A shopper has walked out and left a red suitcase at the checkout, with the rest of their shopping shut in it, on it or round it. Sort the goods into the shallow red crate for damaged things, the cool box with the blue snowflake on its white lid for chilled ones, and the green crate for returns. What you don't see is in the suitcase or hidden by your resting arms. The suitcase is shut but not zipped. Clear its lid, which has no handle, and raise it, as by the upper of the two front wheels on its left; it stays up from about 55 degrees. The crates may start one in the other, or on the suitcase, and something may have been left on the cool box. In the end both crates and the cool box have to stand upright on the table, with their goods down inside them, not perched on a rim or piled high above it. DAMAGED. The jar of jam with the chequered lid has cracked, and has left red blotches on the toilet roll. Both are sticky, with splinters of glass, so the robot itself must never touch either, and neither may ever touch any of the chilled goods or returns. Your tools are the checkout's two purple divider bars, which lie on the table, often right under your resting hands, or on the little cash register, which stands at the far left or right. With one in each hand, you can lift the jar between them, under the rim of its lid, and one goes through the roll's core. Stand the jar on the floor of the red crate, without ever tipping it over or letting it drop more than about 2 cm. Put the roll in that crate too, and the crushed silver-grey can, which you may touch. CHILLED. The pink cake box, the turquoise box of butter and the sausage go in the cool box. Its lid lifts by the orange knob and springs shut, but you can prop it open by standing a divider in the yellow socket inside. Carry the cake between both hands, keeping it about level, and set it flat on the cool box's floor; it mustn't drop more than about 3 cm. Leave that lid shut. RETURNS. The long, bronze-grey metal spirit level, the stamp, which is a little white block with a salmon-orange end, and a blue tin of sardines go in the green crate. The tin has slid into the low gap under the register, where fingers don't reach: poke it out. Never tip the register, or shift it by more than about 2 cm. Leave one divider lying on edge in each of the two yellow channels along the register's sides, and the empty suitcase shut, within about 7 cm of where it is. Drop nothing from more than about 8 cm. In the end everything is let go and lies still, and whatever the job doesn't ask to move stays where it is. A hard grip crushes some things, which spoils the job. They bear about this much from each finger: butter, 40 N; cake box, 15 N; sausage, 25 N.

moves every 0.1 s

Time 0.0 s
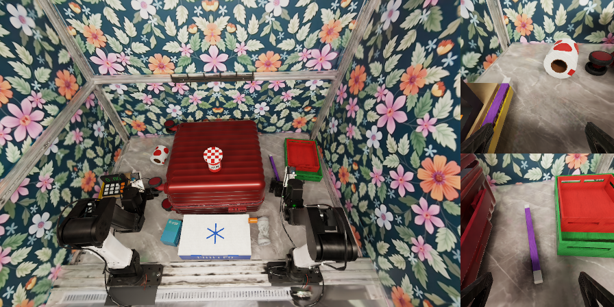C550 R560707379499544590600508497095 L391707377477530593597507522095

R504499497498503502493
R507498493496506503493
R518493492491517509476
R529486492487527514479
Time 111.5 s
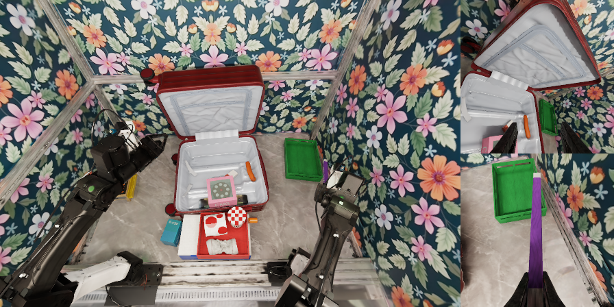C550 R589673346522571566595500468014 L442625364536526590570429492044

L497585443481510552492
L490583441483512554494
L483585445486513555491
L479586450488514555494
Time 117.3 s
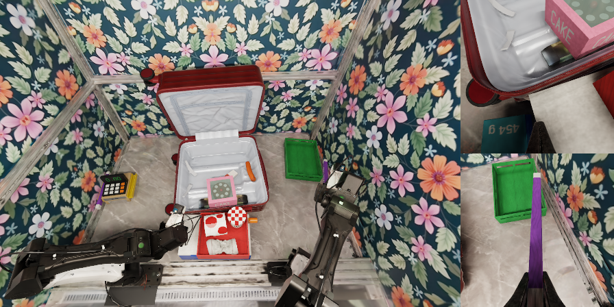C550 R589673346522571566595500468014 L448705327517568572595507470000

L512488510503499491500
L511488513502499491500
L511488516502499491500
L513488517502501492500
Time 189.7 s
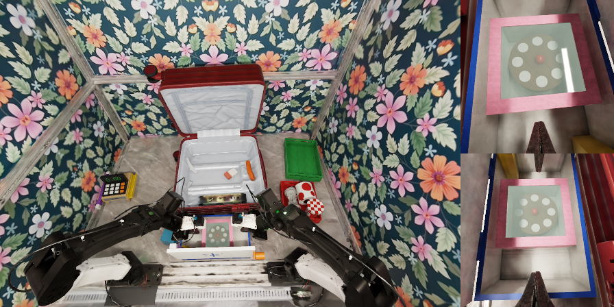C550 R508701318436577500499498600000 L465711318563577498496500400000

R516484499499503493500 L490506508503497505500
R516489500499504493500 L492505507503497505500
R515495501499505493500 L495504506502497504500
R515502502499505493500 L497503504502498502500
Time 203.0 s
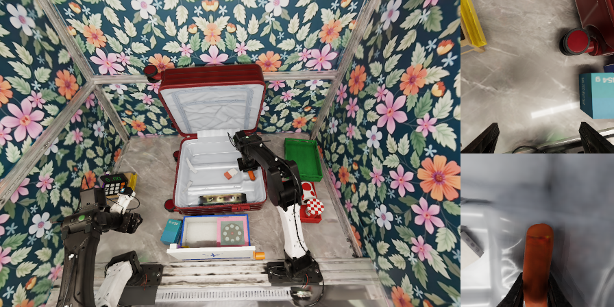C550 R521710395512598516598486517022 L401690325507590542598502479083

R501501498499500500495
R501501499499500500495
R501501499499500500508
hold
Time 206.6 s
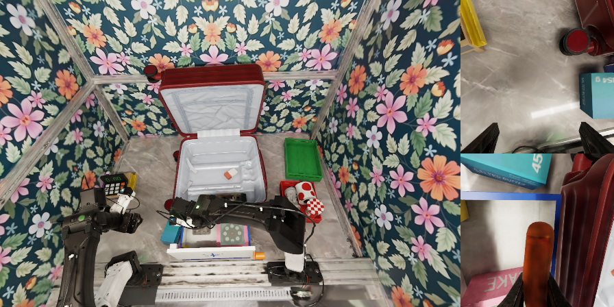C550 R467702326487595527496472596022 L401690325507590542598502479083

R490493499502498505500
R493493499501498504500
R496494500501499503500
R499495500
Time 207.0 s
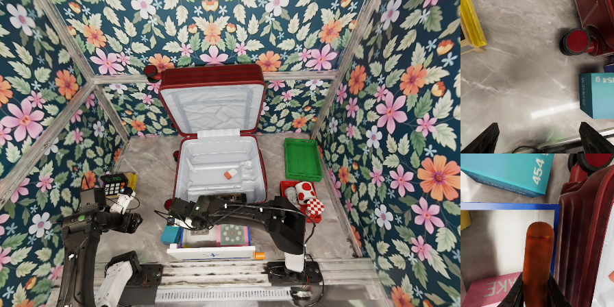C550 R465701326483594528495470595022 L401690325507590542598502479083

R500495500
R500497500
hold
hold
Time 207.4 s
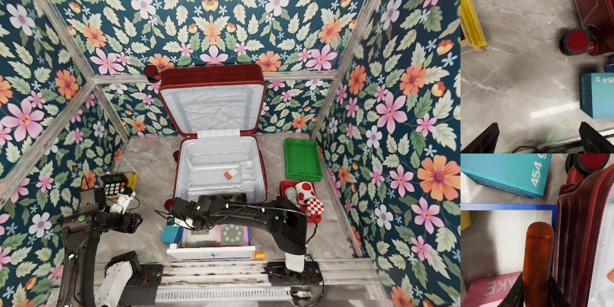C550 R465700326482594529495470595022 L401690325507590542598502479083

hold
R499503500
R499507501
R498516501
R497525502
R497536502
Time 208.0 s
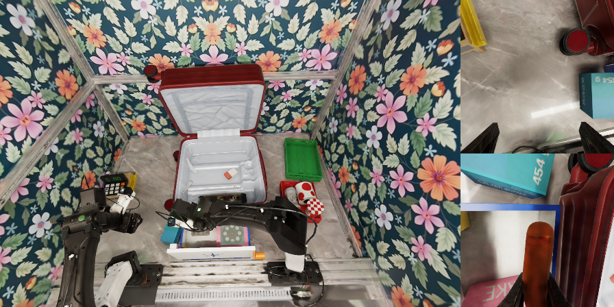C550 R465703326481594529495470595022 L401690325507590542598502479083

R496543502
R496547502
R496546503
R495535503
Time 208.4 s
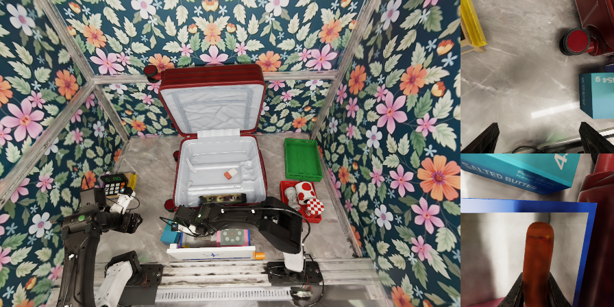C550 R466715325483594528494470595022 L401690325507590542598502479083

R494526504
R495518503
R497516503
R500515502
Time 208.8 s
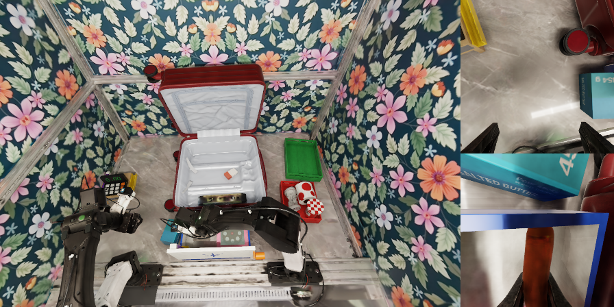C550 R464717326480593529495469595022 L401690325507590542598502479083

R502514501498501498500
R503514501498501497500
R503514501498501497500
R503514501498501497500
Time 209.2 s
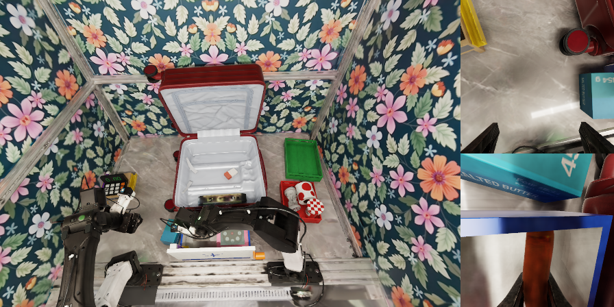C550 R464718326480594529495469595022 L401690325507590542598502479083

R503512500498501497500
R502506500
hold
hold
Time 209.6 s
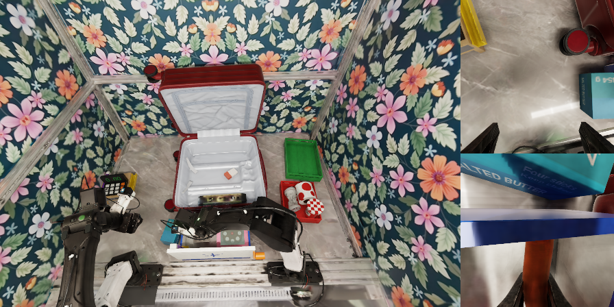C550 R464721325482594528494471595022 L401690325507590542598502479083

hold
R501500501500501500514
R501500501500501500511
R500500501500501500506
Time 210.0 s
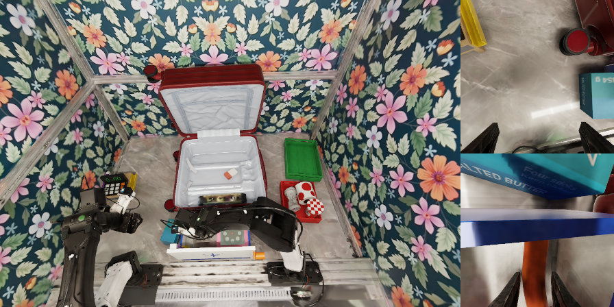C550 R464721325482594528494471595034 L401690325507590542598502479083

hold
hold
hold
R500495500
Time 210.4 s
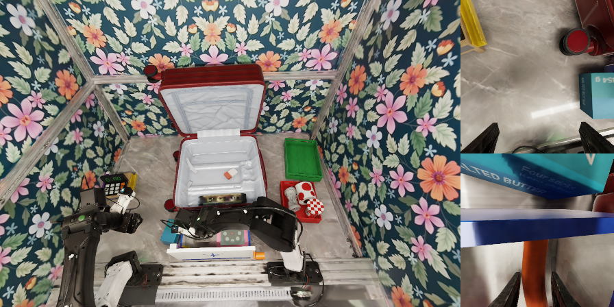C550 R464721325482594528495471596034 L401690325507590542598502479083

R500490500
R501476500
R500462501
R500449500
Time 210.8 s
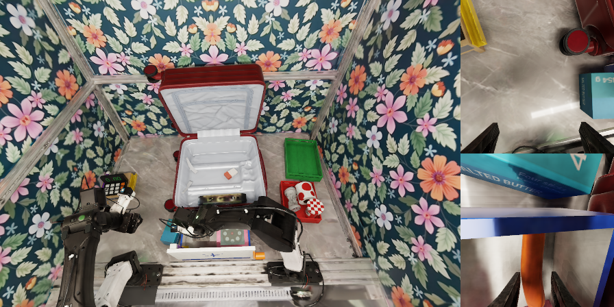C550 R464717326484595527495471596034 L401690325507590542598502479083

R502441500
R515429495
R527422490
R540420486499499499508 L508505501498500500500
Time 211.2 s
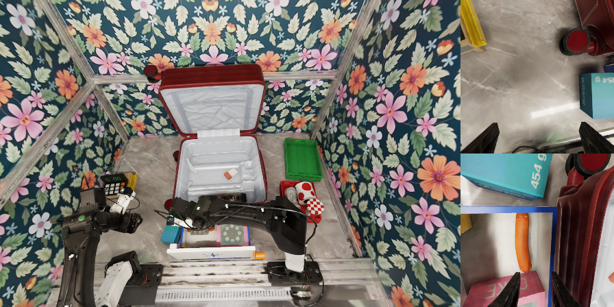C550 R465701326481594528496470595034 L401690325507590542598502479083

R546423485497500499508 L517510501496500500500
R547442496492501499509 L537520499494499501500
R546460509487503499505 L549527498494495501500
R539485531481504502507 L555528493499491501500
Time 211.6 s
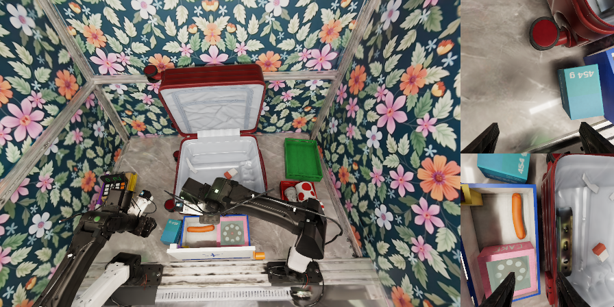C550 R478679329480595523503477597046 L417697322512593534594500465083

R529500543476504506505 L553525491505484500500
R522508550476502512507 L539516494508481498500
R516513551478499517500 L526509500510479496500
R507523544483492516507 L508501508509479496500
